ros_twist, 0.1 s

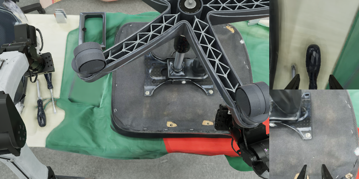R 283 -242 155, 66 1 -75, 1 -100 0, 24. L 417 398 66, 23 9 -97, 31 -95 -1, 47. Camera 62 37 909, 33 2 -94, 7 -100 0

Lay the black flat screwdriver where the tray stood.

right_twist: {linear: {x: 0.000, y: 0.000, z: 0.000}, angular: {x: 0.00, y: 0.00, z: 0.00}}
right_gripper: {position: 0.024}
left_twist: {linear: {x: 0.002, y: 0.005, z: -0.040}, angular: {x: 0.00, y: 0.00, z: 0.00}}
left_gripper: {position: 0.048}
